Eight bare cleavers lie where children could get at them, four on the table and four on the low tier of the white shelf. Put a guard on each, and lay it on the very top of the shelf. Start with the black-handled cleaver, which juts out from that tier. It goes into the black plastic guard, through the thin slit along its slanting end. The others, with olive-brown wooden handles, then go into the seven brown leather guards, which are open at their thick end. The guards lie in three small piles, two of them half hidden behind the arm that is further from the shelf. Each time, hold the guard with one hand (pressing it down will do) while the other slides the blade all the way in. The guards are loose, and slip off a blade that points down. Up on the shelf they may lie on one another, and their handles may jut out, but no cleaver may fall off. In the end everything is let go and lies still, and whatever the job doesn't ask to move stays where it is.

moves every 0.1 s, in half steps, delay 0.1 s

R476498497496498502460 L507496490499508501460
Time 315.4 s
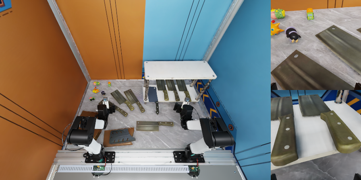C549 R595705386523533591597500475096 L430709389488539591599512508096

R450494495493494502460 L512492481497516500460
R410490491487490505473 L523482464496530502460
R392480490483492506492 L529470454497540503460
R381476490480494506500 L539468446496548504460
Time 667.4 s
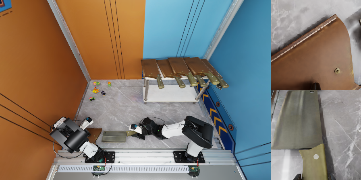C549 R484716326416554503506504600034 L406721323539591513580474445000

R504506498 L505536483489502500500
R503504497 L505536483489502500500
R503504497 L505536483489502500500
R494504500 L505536483489502500500
R487502502500502500490 L505536483489502500500
R480502501 L505536483489502500500
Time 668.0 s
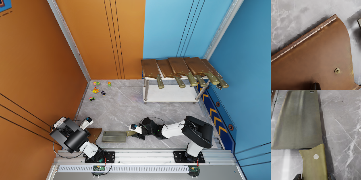C549 R483717327416555503506504600034 L406721323539591513580474445000

R477502501 L505536483489502500500
R477500501 L505536483489502500500
R477498504 L505536483489502500500
R479498502 L505536483489502500500
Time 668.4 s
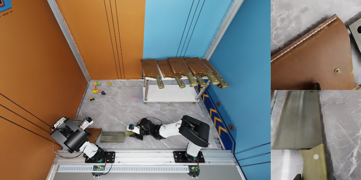C549 R480717326417555503506504600034 L406721323539591513580474445000

R479500502 L505536483489502500500
R477502501 L505536483489500500500
R477502501 L505536483489500500500
R479500502 L505536483489502500500
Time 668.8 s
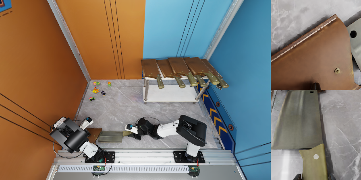C549 R476717327417555503506503600034 L406721323539591513580474445000

R479498502 L505536483489502500500
R479500502 L505536483490502502500
R480502501 L505536483490502502500
R480506501 L505536483489502500500
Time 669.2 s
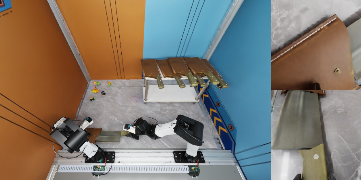C549 R472717327416554504506503600034 L406721323539591513580474445000

R482508499 L505536483489502500500
R482508499500502500490 L505536483489502500500
R482506499 L505536483489502500500
R487504499 L505536483489502500500
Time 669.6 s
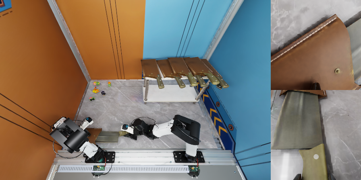C549 R469718327416555504506503600034 L406721323539591513580474445000

R492500503 L505536483489502500500
R497500503 L505536483489502500500
L505536483489502500500
L505536483489502500500
L505536483489502500500
L505536483489502500500
L505536483489502500500
R490500502500500500490 L505536483489502500500
R479502502499500499490 L505536483489502500500
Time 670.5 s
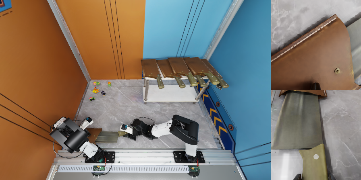C549 R468719327416555504507503600034 L406721323539591513580474445000

R466504501 L505536483489502500500
R459506500496498496490 L505536483489502500500
R446506499496496496490 L505536483489502500500
R436508501497496494490 L505536483489502500500
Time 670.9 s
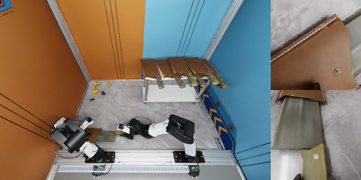C549 R460719328416554504507503600034 L406721323539591513580474445000

R428506501497498494490 L505536483489502500500
R425506499 L505536483489502500500
R423506497497500497490 L505536483489502500500
R426506497 L505536483489502500500
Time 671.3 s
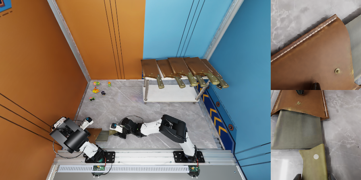C549 R446719329416554503505503600034 L406721323539591513580474445000

R433506498497500500490 L505536483489502500500
R438504499499500501490 L505536483489502500500
R453504500 L505536483489502500500
R463506499 L505536483489502500500
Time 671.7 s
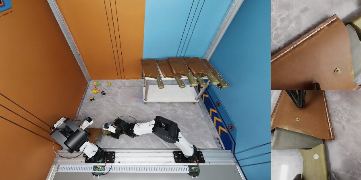C549 R435721329415552502505504600034 L406721323539591513580474445000

R476506497 L505536483489502500500
R481508496 L505536483489502500500
R489510498498500493490 L505536483489502500500
R493512496497498489490 L505536483489502500500
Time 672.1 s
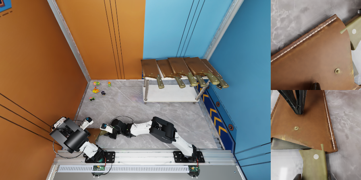C549 R431721329414552503505504600034 L406721323539591513580474445000

R494500497498498487490 L505536483489502500500
R496490496498498487490 L505536483489502500500
R494486495501498490490 L505536483489502500500
R488482495501498493490 L505536483489502500500
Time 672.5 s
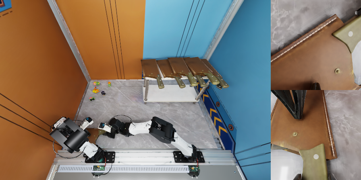C549 R429720330416555502505504600034 L406721323539591513580474445000

R486488495501498496490 L505536483489502500500
R480492495501500501490 L505536483489502500500
R474494495 L505536483489502500500
R469494495502500507490 L505536483489502500500
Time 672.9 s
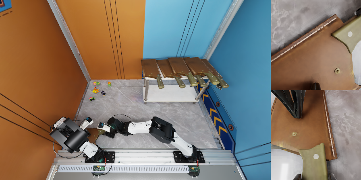C549 R428720330418557502506504600034 L406721323539591514580474446000

R469494495502498507490 L505536483489502500500
R474494495502498507490 L505536483489502500500
R482492499 L505536483489502500500
R484492499 L505536483489502500500
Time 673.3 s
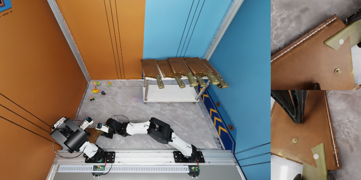C549 R425721329417556502505504600034 L406721323539591514580474446000

R484490499 L505536483489502500500
R484490499 L505536483489502500500
R486490498 L505536483489502500500
R486490498 L505536483490502502500
R486490498 L505536483489502500500
R486490498 L505536483489502500500
R492490500502500504490 L503510491494500500500
R499490504 L500484500500500500500
R497490503 L500464500
R499490501 L500446497
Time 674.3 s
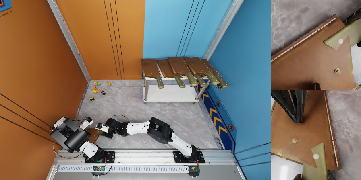C549 R425721329417556502505504600034 L405720323538591514580475445000

R499490501 L498418493499500501500
R499490501 L498398487499500501500
R496468507503502514490 L490390485500500506500
R492444514504504525490 L484392482502500507500
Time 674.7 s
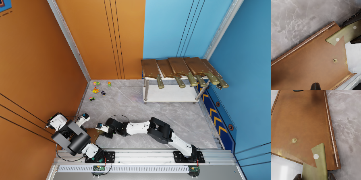C549 R425721329417556502505504600034 L400705326531593519581484444000

R508428538506512538490 L489416476499502504500
R525410559507520545490 L496438477496502502500
R546396586509532549490 L509468478494502497500
R561388614512542549490 L512486481494502495500
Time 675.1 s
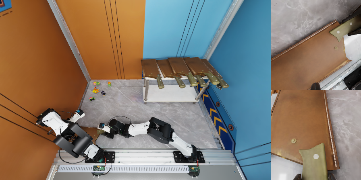C549 R429720332411545506509504599034 L396693325526594521582490444000

R570374628516548550490 L511496483494500495500
R574360626519550550490 L508498486
R576334609520550549490 L505500488
R577310593522550547490 L504500490
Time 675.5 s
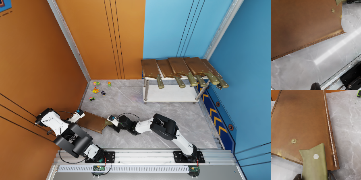C549 R442716351412536531533502594034 L397693324528594520582488444000

R576284576522546547490 L504500490
R579272565521546544490 L504500490
R583274552518544539490 L504500490
R589288548515544533490 L504500493
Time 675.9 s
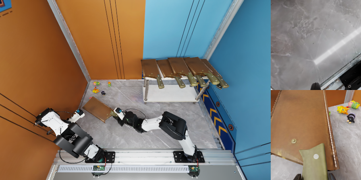C549 R453693359416522550551501586034 L397693324528594520582487444000

R598312545511544524490 L503500494
R605338540506544514490 L503500497
R613360537500544506490
R616372534496544502490
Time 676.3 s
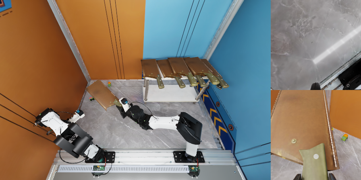C549 R465667365425511565566502575034 L397693323528594519582487444000

R619374531494544500490
R619364531494544500490
R623354529496544502490
R628348526496544502490
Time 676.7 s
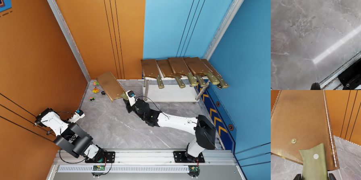C549 R479653369438517577578502562034 L398693323529594519582486444000

R638356525496544502490
R647368524493544499490
R655390524488544495490
R661404524486542492490
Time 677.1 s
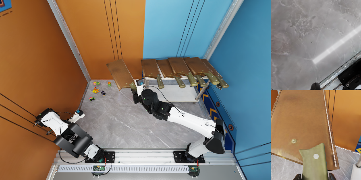C549 R496633374453519586588503547034 L398693323529594519582486444000

R668422522483542492490
R671434519481540491490
R675446518478538491490
R675454515478536491490
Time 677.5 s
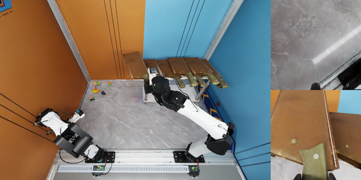C549 R518622381472529591596503529034 L398693323529594519582486444000

R670470514474532490490
R662490511468528490490
R629528511464520489490
R597566511459514489490
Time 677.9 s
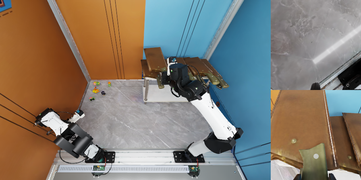C549 R545615386489538592599503510034 L398693323528594519582486444000

R551596504457504487490
R520600499460498490490
R503582494470496494490
R503566494477498495490
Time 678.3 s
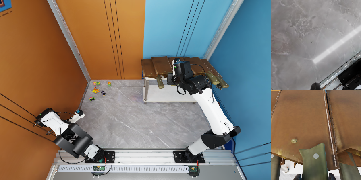C549 R552628387494556583600500508034 L398693323528594519582486444000

R503548497483500495490
R504546501483500495490
R504546504483500495490
R505546510483500495490
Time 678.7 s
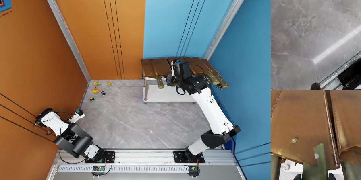C549 R551628387493556583600501508034 L398693323528594519582486444000

R503546508484500494490
R503546508484500494490
R504546504484500494490
R506546503483500492490
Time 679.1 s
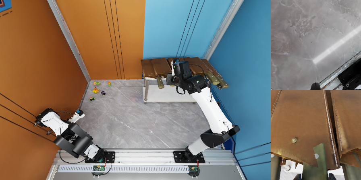C549 R551628388493556583600501508034 L398693323528594519582486444000

R506546503483500492490
R504546501483500492490
R506546500484500491490
R506544500484500491490
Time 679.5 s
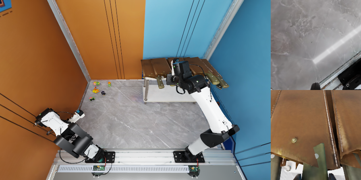C549 R551629389492556583600502508034 L398693323529594519582486444000

R506546500484500491490
R506546500483500492490
R506546500483500492490
R506544500484500491490
R507544498484500491490
R507544498484500491490
R506546500484500491490
R506544500484500494490
R506546500483500492490
R506546500484500491490
R507544498484500491490
R507546498484500491490
R506546500484500491490
R506544500484500491490
R506546500483500492490
R506546500483500492490
R506544500483500492490
R514546494483502489526 L500500500500500500540
R519546488481504488526 L500500500500500500540
R521546487481504488523 L500500500500500500535
R521550484477504487500 L500500500500500500511
R522536471478504485500 L500500500500500500506
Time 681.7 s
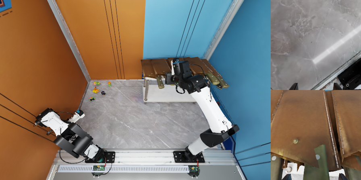C549 R551628389492555583600503508059 L398693323529594519582486444049

R523522458478504485500
R526518431477502484500
R531520411474504484500
R531532387472504483500
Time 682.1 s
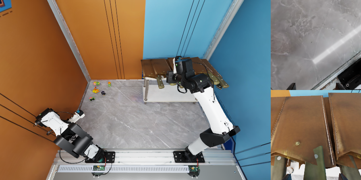C549 R551623386491554584600504508059 L398693323529594519582486444049

R539528370475504483500
R546526362478506482500
R550534367477508481500
R547548391474510478500
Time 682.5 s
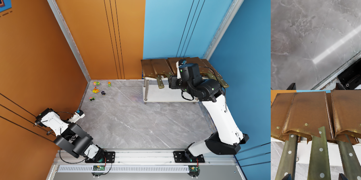C549 R551616368487552585599507511059 L398693323529594519582486444049

R544560415472510474500
R541564448472510471500
R538560465474510473500
R537554475478508474500
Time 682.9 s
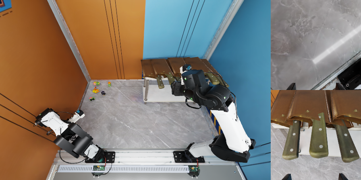C549 R552618360488555583599507509059 L398693323529594519582486444049

R535550478479506475500
R530548479481504477500
R530548479481504477500
R530548479481504477500
R530548479481504477500
R530548479481504477500
R530548479481504477500
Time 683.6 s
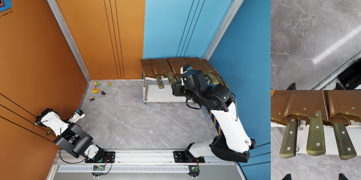C549 R553618360490555583599506508059 L398693323529594519582486444049

R528544479481504477500
R523536481484502482500
R516526485488502486500
R514522488490500488500
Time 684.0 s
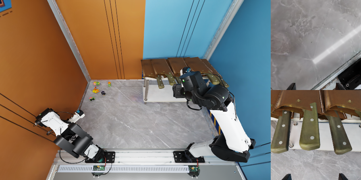C549 R555621358494559580600501507059 L398693323529594519582486444049

R512520490490500490500
R511520488490500490500
R510520490490500490500
R508520488490500490500
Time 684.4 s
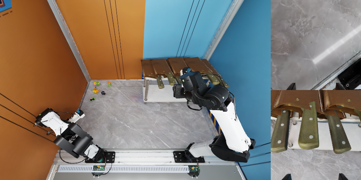C549 R555621358495559580600501506059 L398693323529594519582486444049

R510518490491500492500
R508518491491500492500
R508518491491500492500
R508518491491500492500
R508518491491500492500
R508518491491500492500
R508518491491500492500
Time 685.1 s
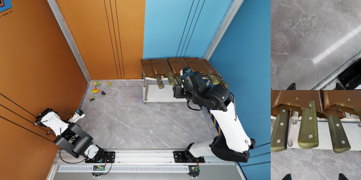C549 R556622358495560580600500506059 L398693323529594519582486444049

R507516493493500493500
R505512494494500495500
R503508497
R501506499
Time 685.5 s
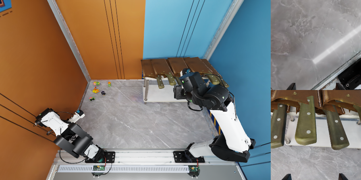C549 R557623357496562578600498506059 L398693323529594519582486444049

R500504500
hold
hold
hold
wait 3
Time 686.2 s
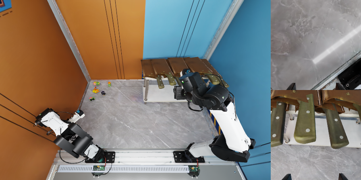C549 R557623357497563578600497506059 L398693323529594519582486444049

hold
hold
hold
hold
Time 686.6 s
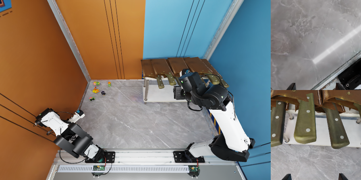C549 R557624357497563578600497506059 L398693323529594519582486444049

hold
hold
hold
hold
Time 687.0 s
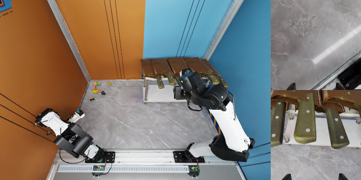C549 R557624357497563578600497506059 L398693323529594519582486444049

done
